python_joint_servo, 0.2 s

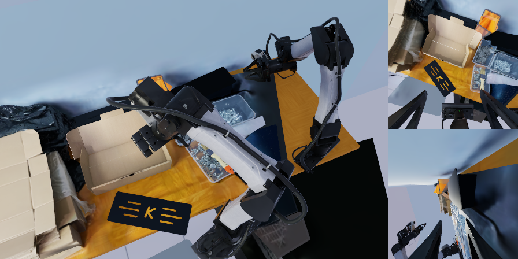R joints -30 118 63 -16 -73 22, 407 -276 82, 56 79 -26, -18 -19 -96, 39. L joints 14 77 99 -85 7 11, 268 277 321, 47 0 -88, 2 -100 1, 92. Camera -134 499 999, 43 -38 -82, -67 -75 0
right.servo_j([-0.518, 2.067, 1.107, -0.283, -1.277, 0.386])
right.gripper.move(0.039)
left.servo_j([0.236, 1.337, 1.727, -1.492, 0.118, 0.188])
left.gripper.move(0.092)

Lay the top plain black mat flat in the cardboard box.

right.servo_j([-0.503, 2.080, 1.091, -0.211, -1.269, 0.422])
